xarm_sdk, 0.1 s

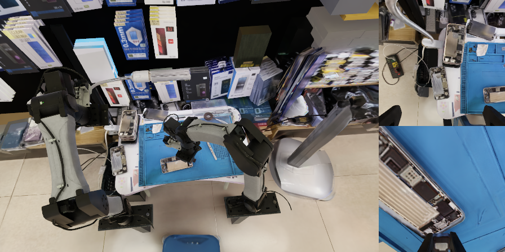R 219 -17 36, 0 0 -100, 85 -53 0, 20. L 277 296 302, 44 -1 -90, 2 -100 3, 92. Camera -151 -7 920, 51 -3 -86, -9 -100 -2
right.set_servo_cartesian([218.7, -16.8, 36.2, 180.0, -0.3, 58.0])
right.set_gripper_position(184)
left.set_servo_cartesian([277.3, 295.7, 302.4, 178.3, -25.8, 2.0])
left.set_gripper_position(850)

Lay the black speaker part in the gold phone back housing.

right.set_servo_cartesian([219.5, -4.8, 45.1, 179.8, 0.3, 73.9])
right.set_gripper_position(114)
left.set_servo_cartesian([277.2, 295.7, 302.6, 178.3, -25.8, 2.0])
